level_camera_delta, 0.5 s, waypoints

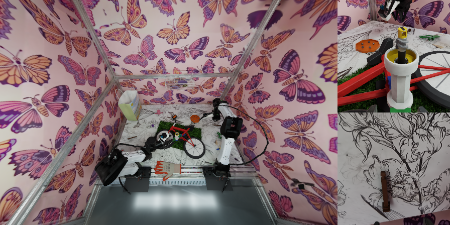R 456 793 564, 23 97 5, 16 -9 98, 38. L 6 729 334, 86 15 49, 49 1 -87, 37. Camera 883, -1 77 64, 100 2 0

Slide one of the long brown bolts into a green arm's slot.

R520519490489501493501 L500500500500500500501
